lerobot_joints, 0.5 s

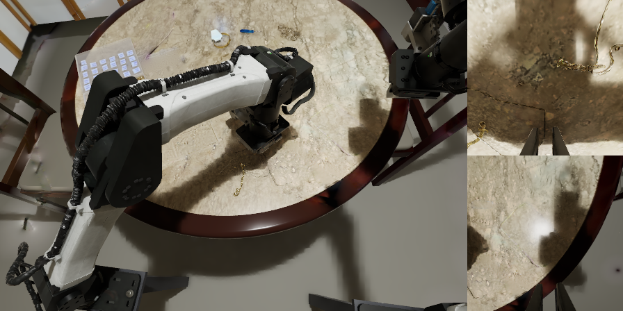R joints 8 102 94 -63 0 7, 400 -256 169, 32 4 -95, 1 -100 -4, 13. L joints -43 139 119 -70 0 -88, 342 -10 19, -1 1 -100, 71 -71 -1, 13. Camera 53 -7 549, 44 10 -89, 11 -99 -6
{"right_j1.pos": 7.7, "right_j2.pos": 102.2, "right_j3.pos": 93.7, "right_j4.pos": -62.9, "right_j5.pos": 0.1, "right_j6.pos": 7.4, "right_grip.pos": 14, "left_j1.pos": -42.9, "left_j2.pos": 139.3, "left_j3.pos": 118.8, "left_j4.pos": -70.2, "left_j5.pos": -0.1, "left_j6.pos": -88.3, "left_grip.pos": 14}

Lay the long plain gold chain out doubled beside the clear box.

{"right_j1.pos": 7.7, "right_j2.pos": 102.2, "right_j3.pos": 93.7, "right_j4.pos": -62.9, "right_j5.pos": 0.1, "right_j6.pos": 7.4, "right_grip.pos": 13, "left_j1.pos": -44.1, "left_j2.pos": 136.4, "left_j3.pos": 122.3, "left_j4.pos": -75.5, "left_j5.pos": 1.0, "left_j6.pos": -74.9, "left_grip.pos": 14}
